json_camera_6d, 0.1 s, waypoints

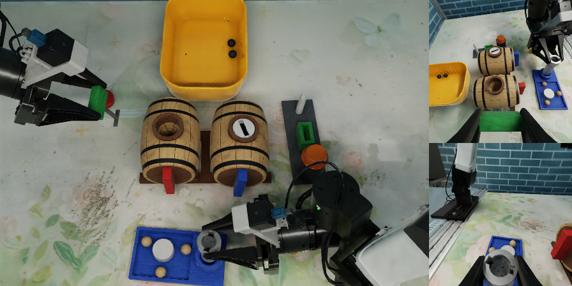R -4 141 634, -99 14 7, -9 -89 44, 35. L -163 -59 605, 85 26 46, -7 92 -39, 44. Camera 730, 0 -46 -89
{"right": {"position": [-0.004, 0.141, 0.634], "rotation": [-0.123, -0.424, -0.897, -0.095, -0.895, 0.436], "gripper": 0.035}, "left": {"position": [-0.163, -0.059, 0.605], "rotation": [0.520, -0.297, -0.801, -0.068, 0.920, -0.386], "gripper": 0.044}}

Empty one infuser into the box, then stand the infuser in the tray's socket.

{"right": {"position": [-0.003, 0.146, 0.643], "rotation": [-0.112, -0.415, -0.903, -0.095, -0.900, 0.425], "gripper": 0.000}, "left": {"position": [-0.163, -0.058, 0.605], "rotation": [0.516, -0.304, -0.801, -0.068, 0.917, -0.392], "gripper": 0.000}}
